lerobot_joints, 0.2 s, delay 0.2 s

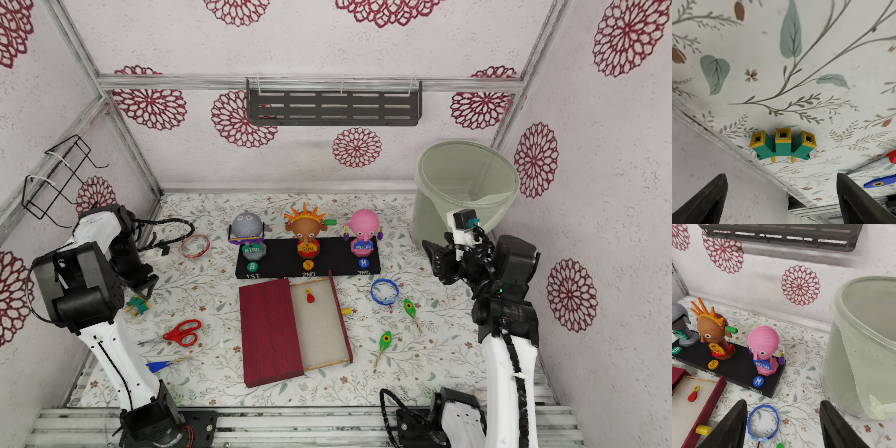R joints -16 50 52 -26 -36 -14, 298 -285 310, 87 36 -32, 39 -92 1, 52. L joints 22 122 96 -74 -12 51, 323 476 63, -23 13 -96, -51 -86 1, 79. Camera -134 -58 887, 64 -1 -77, -1 -100 1
{"right_j1.pos": -15.9, "right_j2.pos": 49.8, "right_j3.pos": 51.6, "right_j4.pos": -26.3, "right_j5.pos": -36.2, "right_j6.pos": -14.1, "right_grip.pos": 55, "left_j1.pos": 22.3, "left_j2.pos": 121.9, "left_j3.pos": 96.2, "left_j4.pos": -74.5, "left_j5.pos": -12.4, "left_j6.pos": 51.4, "left_grip.pos": 83}

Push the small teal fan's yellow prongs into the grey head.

{"right_j1.pos": -15.9, "right_j2.pos": 49.8, "right_j3.pos": 51.6, "right_j4.pos": -26.4, "right_j5.pos": -36.2, "right_j6.pos": -14.0, "right_grip.pos": 55, "left_j1.pos": 23.1, "left_j2.pos": 122.2, "left_j3.pos": 91.3, "left_j4.pos": -68.3, "left_j5.pos": -12.2, "left_j6.pos": 52.3, "left_grip.pos": 84}
